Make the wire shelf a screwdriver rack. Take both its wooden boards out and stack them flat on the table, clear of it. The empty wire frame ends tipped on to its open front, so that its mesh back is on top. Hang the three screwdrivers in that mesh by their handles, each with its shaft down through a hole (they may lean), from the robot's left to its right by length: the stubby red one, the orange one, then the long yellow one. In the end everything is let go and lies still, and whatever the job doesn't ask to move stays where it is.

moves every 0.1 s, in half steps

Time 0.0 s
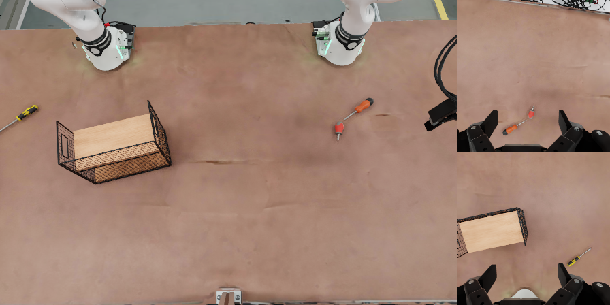C569 R350632343497600501400497494089e355587458 L615643320490599494401490490089e618590442

R513512496500488500460
R524524492500476500460
R539538488500460500460
R549548484499452499472
R553552482499448499488
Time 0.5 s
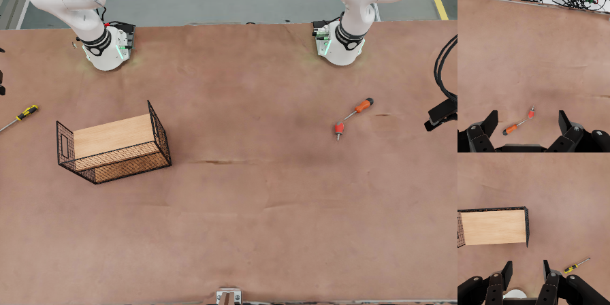C569 R355637342497600501403497475047e355587458 L615643320490599494401490490089e618590442

R553552482499448499495
R553552482499446499500
R553550482499446499500
R555550483500446497500
R555550483500446497500
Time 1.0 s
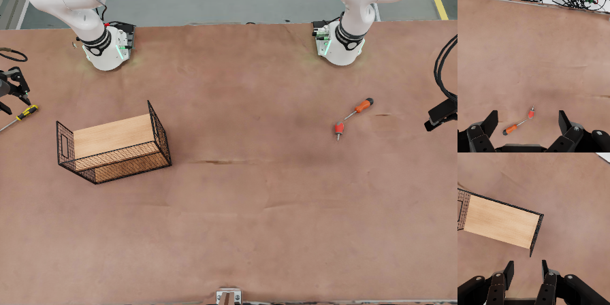C569 R364647339496600501417498444045e356587456 L615643320490599494401490490089e618590442

R555550483500446497500
R556550482499446496500
R556550482499448496500
R556550482499448496500
R558548483499448496500
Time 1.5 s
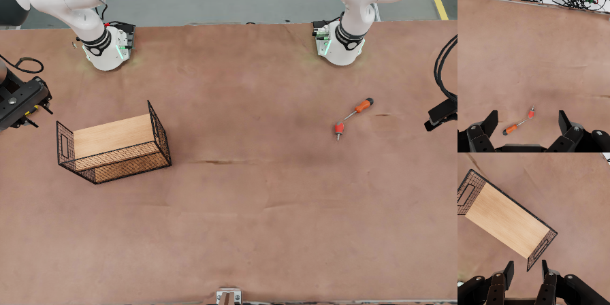C569 R373657336497600500441498419045e357587453 L615643320490599494401490490089e618590442

R558548483499446496500
R558548483499446496500
R558550483500446494500
R558550483500446494500
R561550483500448494500
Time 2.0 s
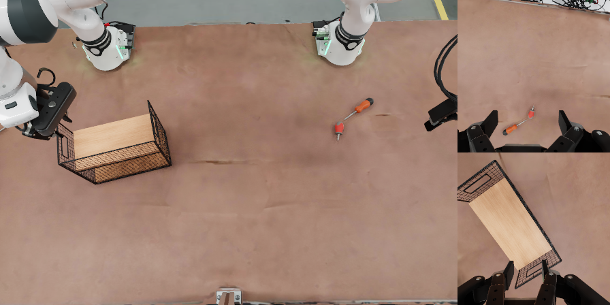C569 R382667333497600500472499404045e359588450 L615643320490599494401490490089e618590442

R562550482500448494500
R562548482500448494500
R546532486500462494500
R542530488500466494500
R538526489500468494500
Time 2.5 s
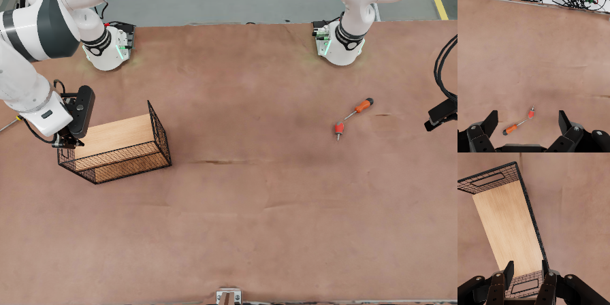C569 R390675331497600500499500400045e361589445 L615643320490599494401490490089e618590442

R539524491500470494500
R534518494500476494500
R531516494500480494500
R528514494500482494500
R527512492500484494500
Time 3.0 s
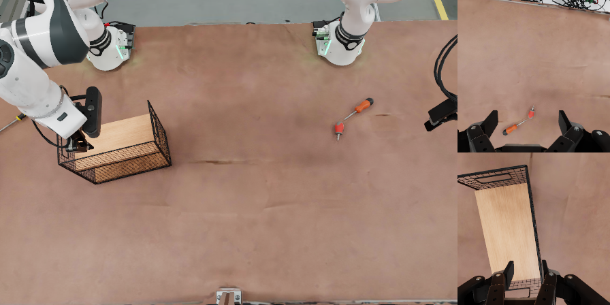C569 R394678330498600500513500401045e362590443 L615643320490599494401490490089e618590442

R527512492500484494500
R527512492500484494500
R527512492500484494500
R525510494500486494500
R523506494500492494500
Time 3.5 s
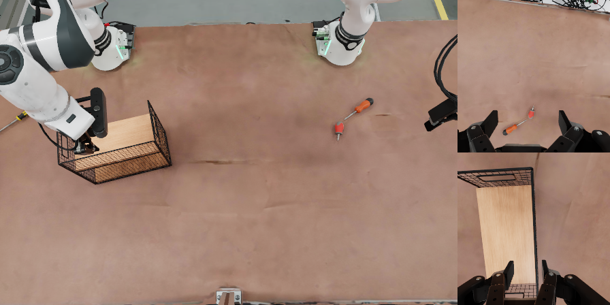C569 R396681330498600500522501403045e362590441 L615643320490599494401490490089e618590442

R518500495499496496500
R515498495
R515496495
R513496496
R511498497
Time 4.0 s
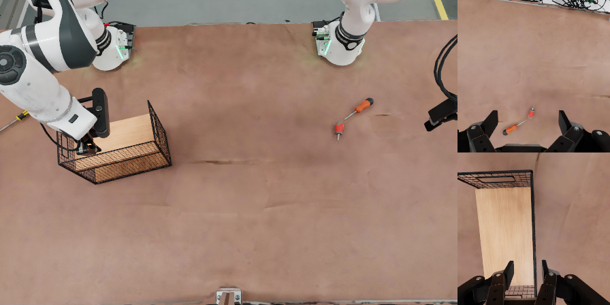C569 R397681329499600499523500403045e363590441 L615643320490599494401490490089e618590442

R508498497
R504498499
hold
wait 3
R506524494
R510550490500498500500
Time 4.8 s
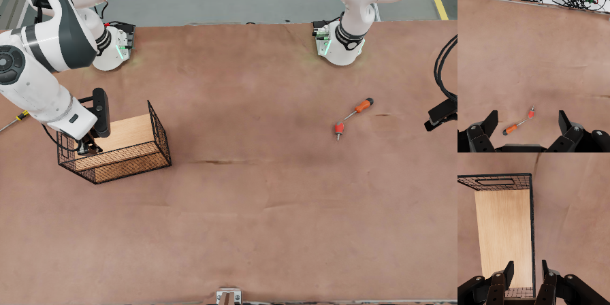C569 R399682328500600499524499403045e363591440 L615643320490599494401490490089e618590442

R513576490
R511594491
R507574498
R500564503
R497552506
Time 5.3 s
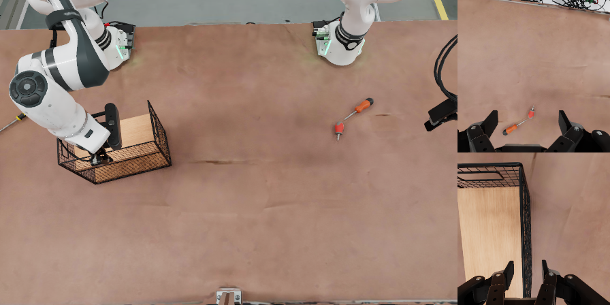C569 R401695326500600500525500403045e364593435 L615643320490599494401490490089e618590442

R497548509
R496536510
R496534510
R496530510
R496528507
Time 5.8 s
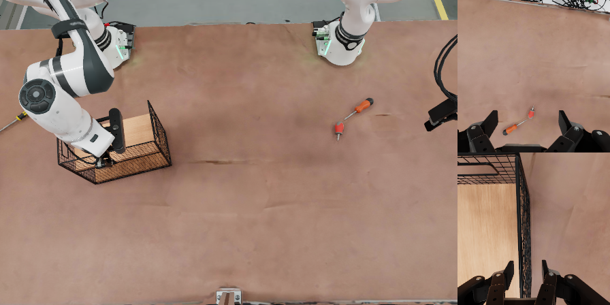C569 R401701326501600500525499403045e365594433 L615643320490599494401490490089e618590442

R496528507
R496528507
R495528509
R495526509
R495522509
